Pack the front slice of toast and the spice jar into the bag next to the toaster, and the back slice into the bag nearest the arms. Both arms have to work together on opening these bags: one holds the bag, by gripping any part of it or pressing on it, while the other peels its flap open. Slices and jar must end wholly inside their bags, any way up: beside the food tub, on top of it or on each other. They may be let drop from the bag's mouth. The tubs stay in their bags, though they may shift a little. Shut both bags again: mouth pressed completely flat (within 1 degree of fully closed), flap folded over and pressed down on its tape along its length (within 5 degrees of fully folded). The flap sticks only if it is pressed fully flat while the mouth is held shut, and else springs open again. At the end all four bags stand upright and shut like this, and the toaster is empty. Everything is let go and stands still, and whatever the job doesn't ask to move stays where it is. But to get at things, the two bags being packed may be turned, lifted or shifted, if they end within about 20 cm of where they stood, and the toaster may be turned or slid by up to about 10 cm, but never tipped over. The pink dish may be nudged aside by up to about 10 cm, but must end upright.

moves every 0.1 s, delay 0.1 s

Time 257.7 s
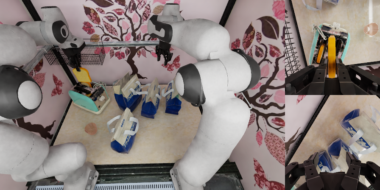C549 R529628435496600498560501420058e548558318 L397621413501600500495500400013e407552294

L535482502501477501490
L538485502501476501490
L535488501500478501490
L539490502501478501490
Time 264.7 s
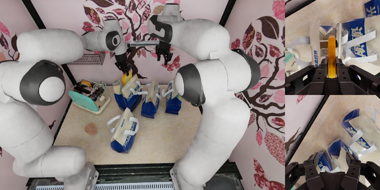C549 R529628435496600498560501420058e548558318 L467641419516598489587481454013e414559315

L498512496498502492490
L497512496498501492490
L497511496498501492490
L497509497499501493490
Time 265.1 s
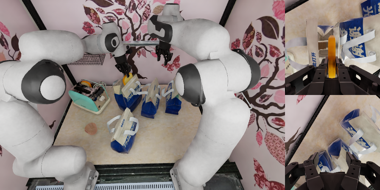C549 R529628435496600498560501420058e548558318 L468644419520597487586476454013e414559316

L497506498499501495490
L497503498500501496490
L497501497500501496490
L497501498501501496490
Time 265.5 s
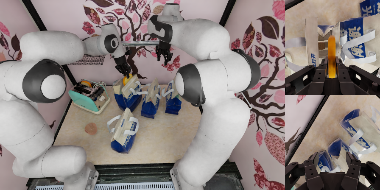C549 R529628435496600498560501420058e548558318 L468645418522596485585473455013e414560317

L497501498501502496490
L496501498501502497490
L496501497501501497490
L496501497500501497490
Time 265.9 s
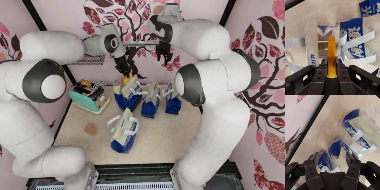C549 R529628435496600498560501420058e548558318 L468645419523596486585473455013e414559317

R486502495502497500466 L497491497505500494540
R472504490503495501466 L499482496509498492540
R459505486504493502469 L498473495512497490540
R452507482505491502478 L492473487514496491540
